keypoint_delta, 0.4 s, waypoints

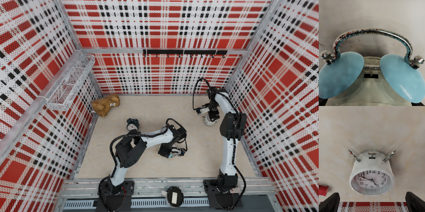R 407 801 583, 17 99 -1, -3 1 100, 92. L 51 847 333, -14 99 7, -39 1 -92, 80. Camera 888, 1 77 64, 100 -2 0

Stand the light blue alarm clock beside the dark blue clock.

R499499499502501497502500506 L391449508604506564517486496
